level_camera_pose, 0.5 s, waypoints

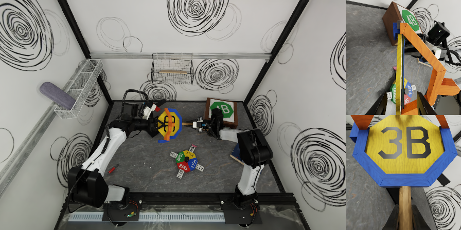R 90 715 524, -99 9 10, 2 -62 78, 16. L -61 632 459, 81 47 33, 58 -64 -51, 44. Camera 894, 1 77 64, 100 -1 0
R522679381401509510502438578016 L485658365581547533558436449044

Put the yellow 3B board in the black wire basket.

R522679381401509510502438578000 L485658366581547536559438449045
